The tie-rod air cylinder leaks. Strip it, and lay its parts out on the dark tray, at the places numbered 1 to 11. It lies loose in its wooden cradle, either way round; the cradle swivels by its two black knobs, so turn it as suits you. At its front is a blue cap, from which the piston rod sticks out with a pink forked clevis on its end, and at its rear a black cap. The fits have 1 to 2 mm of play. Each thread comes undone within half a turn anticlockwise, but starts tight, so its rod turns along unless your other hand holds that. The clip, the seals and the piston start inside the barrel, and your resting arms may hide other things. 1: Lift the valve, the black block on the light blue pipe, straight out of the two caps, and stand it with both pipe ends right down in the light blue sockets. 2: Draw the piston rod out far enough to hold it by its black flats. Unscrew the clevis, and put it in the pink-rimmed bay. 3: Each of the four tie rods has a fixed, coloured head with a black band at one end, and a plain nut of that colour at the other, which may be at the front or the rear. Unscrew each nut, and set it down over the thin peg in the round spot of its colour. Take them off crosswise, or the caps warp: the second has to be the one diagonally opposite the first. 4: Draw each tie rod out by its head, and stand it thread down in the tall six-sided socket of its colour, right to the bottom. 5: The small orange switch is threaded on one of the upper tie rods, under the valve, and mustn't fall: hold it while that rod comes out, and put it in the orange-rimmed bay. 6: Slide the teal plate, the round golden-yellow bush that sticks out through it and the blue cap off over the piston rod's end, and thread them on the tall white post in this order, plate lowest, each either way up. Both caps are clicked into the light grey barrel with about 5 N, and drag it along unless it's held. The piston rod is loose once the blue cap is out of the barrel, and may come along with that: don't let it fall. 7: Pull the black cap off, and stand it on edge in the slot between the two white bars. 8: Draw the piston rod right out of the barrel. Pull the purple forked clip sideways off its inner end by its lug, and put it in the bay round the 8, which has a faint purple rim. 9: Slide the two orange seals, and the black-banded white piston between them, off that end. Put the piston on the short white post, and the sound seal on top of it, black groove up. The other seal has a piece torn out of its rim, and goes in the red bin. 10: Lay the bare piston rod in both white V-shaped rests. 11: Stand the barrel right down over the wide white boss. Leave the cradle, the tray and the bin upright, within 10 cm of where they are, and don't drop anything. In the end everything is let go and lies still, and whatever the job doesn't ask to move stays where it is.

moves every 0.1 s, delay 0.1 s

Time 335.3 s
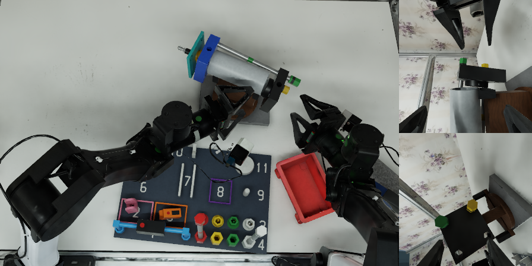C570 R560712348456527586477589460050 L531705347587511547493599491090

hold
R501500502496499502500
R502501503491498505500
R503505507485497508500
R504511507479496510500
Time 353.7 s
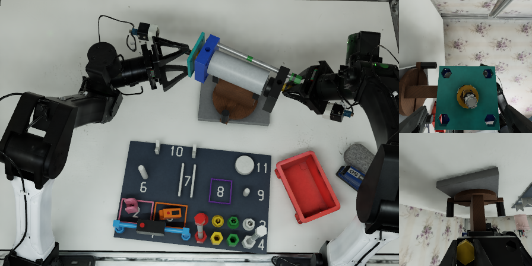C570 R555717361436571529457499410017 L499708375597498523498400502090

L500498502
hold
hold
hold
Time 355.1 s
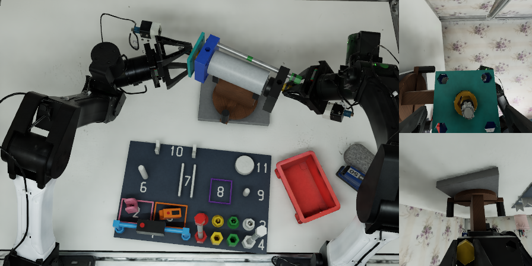C570 R555717361436571529457499410017 L500708376597497524497400498090

L505502502
L505503502
L504503502
L504504501
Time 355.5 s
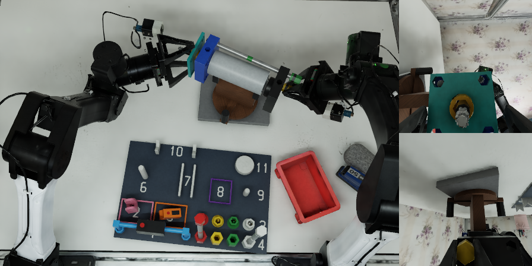C570 R555717361436571529457499410017 L502707377597496524497400497090

L504504501497500501500
L504504502
L504504501
L502504501
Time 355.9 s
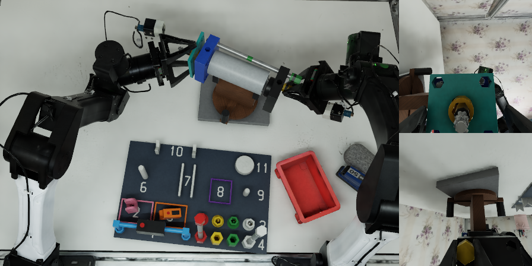C570 R555717361436571529457499410017 L503707377597497524497400497090

L501504501
L501504501
L501504501
L500504501
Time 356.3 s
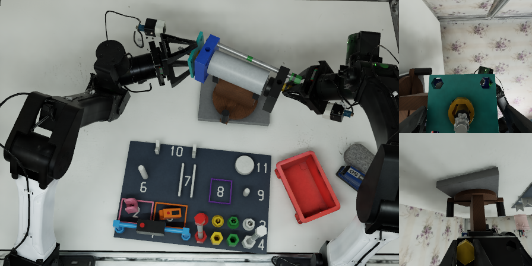C570 R555717361436571529457499410017 L503707377597497524497400498090

L500504500498500500460
L500504500499501500460
L500502500499501500460
L500499499500501500460
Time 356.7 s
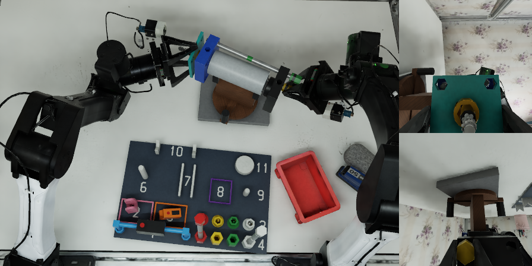C570 R555717361436571529457499410017 L503708377597498524498400499079

L500499499500500500460
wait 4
L496499501
L493499502
L490500503
L490500503
L488500504
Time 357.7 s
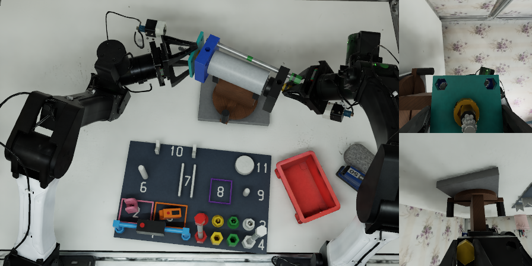C570 R555717361436571529457499410017 L503708377597498524498400499079

L487500505
L487500505
L488500505
L491500503
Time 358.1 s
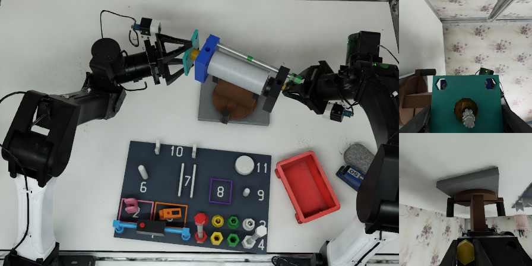C570 R555717361436571529457499410017 L500708379597498525498400499079

L494500503
L497500502
L498500501
L497500502
